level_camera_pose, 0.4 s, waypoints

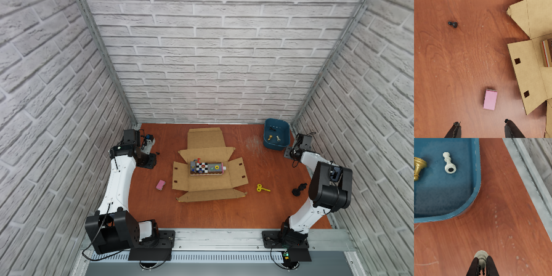R 503 818 554, 22 78 59, 94 0 -35, 8. L -264 698 418, 7 91 41, 98 1 -18, 38. Camera 901, 1 78 63, 100 -1 0
R626704389522578559594500465008 L434675355507591541598501482038

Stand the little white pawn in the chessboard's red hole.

R584702381495581558599499510005
